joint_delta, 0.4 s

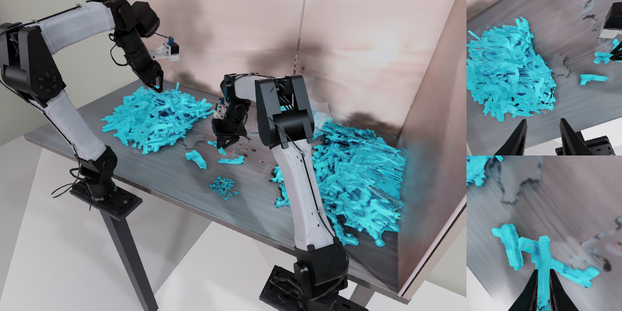R joints 48 135 117 -57 -15 2, 316 107 60, -3 36 -93, 73 -63 -27, 16. L joints 3 75 79 -72 1 27, 283 320 234, 38 0 -92, -39 -91 -16, 42. Camera -314 -297 602, 68 39 -62, 50 -87 0

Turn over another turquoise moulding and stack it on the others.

R537485471557605414493 L508510505477495496501
